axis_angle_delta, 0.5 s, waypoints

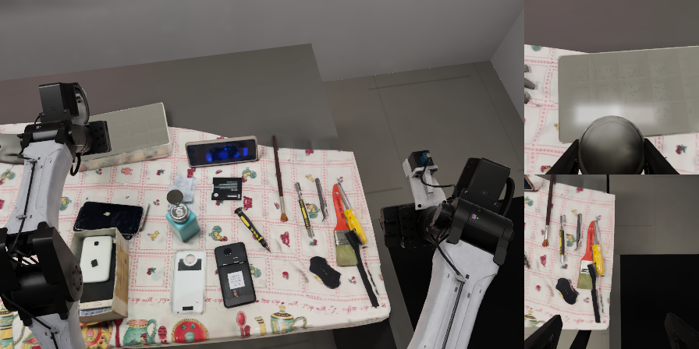R 253 -359 224, 48 1 -88, 0 -100 -1, 94. L 589 236 113, 54 1 -84, 1 -100 0, 55. Camera -9 -51 958, 47 -8 -88, -16 -99 0

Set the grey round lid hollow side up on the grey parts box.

right position: 0.0 0.0 0.1; rotation: 0.81 -0.58 0.03 0.3; gripper: 9.4
left position: 3.3 0.3 -3.0; rotation: -0.96 -0.25 0.10 0.5; gripper: 4.9
